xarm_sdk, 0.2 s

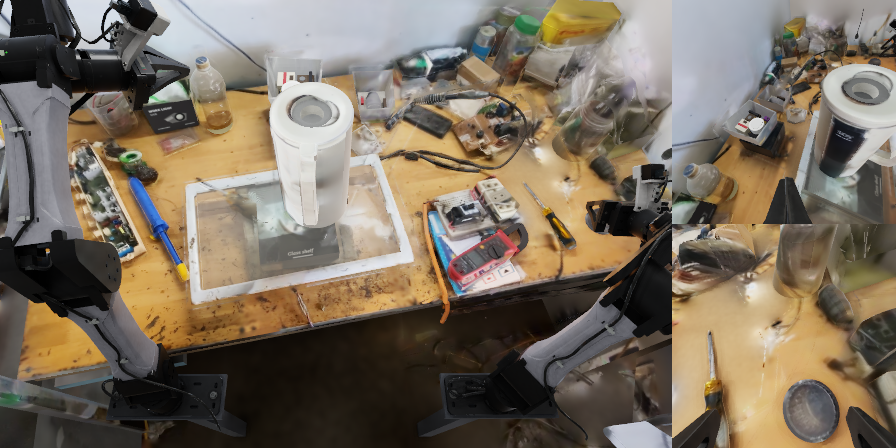R 370 -596 90, 78 6 -62, 2 -100 -8, 91. L 424 241 404, 50 -75 -43, -85 -51 -11, 0. Camera -127 9 903, 49 -1 -87, -1 -100 1
right.set_servo_cartesian([369.5, -596.5, 90.1, -172.4, -51.6, -5.0])
right.set_gripper_position(844)
left.set_servo_cartesian([424.4, 241.4, 404.0, -165.5, -63.4, -72.3])
left.set_gripper_position(0)

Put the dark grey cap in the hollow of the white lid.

right.set_servo_cartesian([370.6, -616.0, 88.6, -180.3, -53.3, 0.2])
right.set_gripper_position(849)
left.set_servo_cartesian([424.4, 241.4, 404.0, -165.1, -63.4, -72.7])
